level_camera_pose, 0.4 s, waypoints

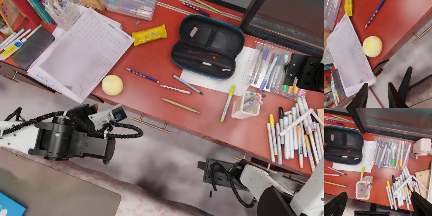R 338 564 187, 6 89 45, 98 2 -17, 94. L -191 736 120, 13 81 57, 35 50 -79, 30. Camera 1027, 0 99 17, 100 0 0
R584641297506589545598502483094 L452684280513581557535550421030

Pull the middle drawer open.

L472702263521572566492568427030
